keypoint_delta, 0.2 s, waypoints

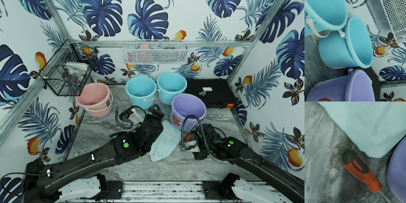R 225 689 264, -23 88 42, -11 -45 89, 94. L -1 504 335, 15 30 94, 45 -87 20, 94. Camera 807, 0 78 63, 100 0 0

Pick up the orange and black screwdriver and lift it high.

R483493509543504491489516482 L504494497486488502521502499
